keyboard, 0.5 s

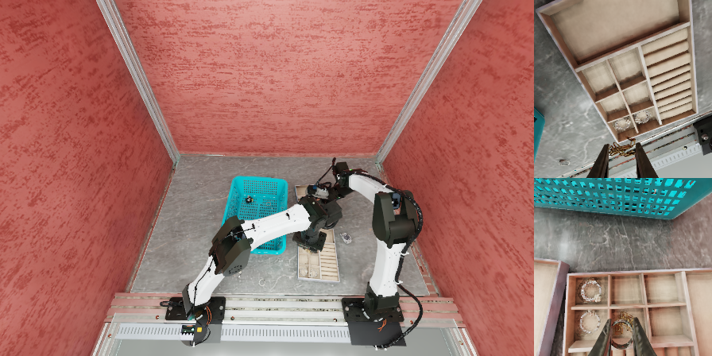R 212 815 512, -62 79 0, -2 -1 100, 21. L 157 772 301, 12 99 -7, 89 -14 -43, 25. Camera 880, 0 77 63, 100 0 0

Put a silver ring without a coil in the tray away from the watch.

R> a21 f7 w9 i3 q2 l4 x4 L> d16 f26 s11 q2 x6
